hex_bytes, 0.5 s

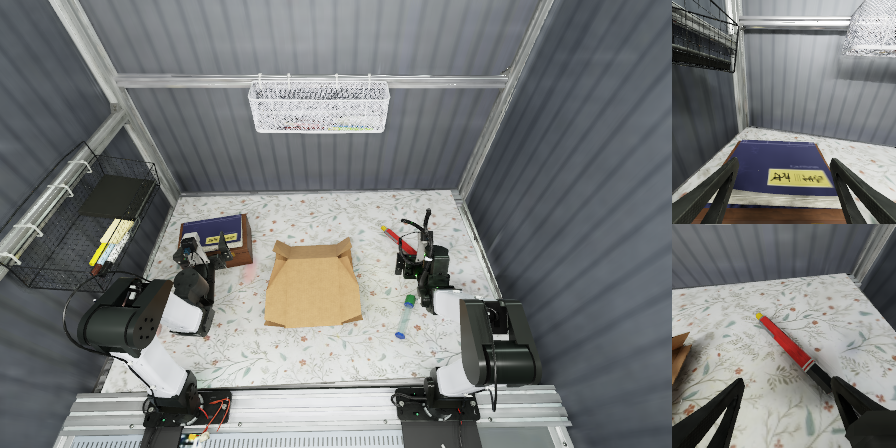R 246 793 522, -2 52 85, 100 6 -1, 92. L -375 702 520, -19 -10 98, 98 -5 19, 92. Camera 877, 0 77 64, 100 0 0

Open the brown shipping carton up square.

78456186ACD838A98733660C9B553058230E50021A
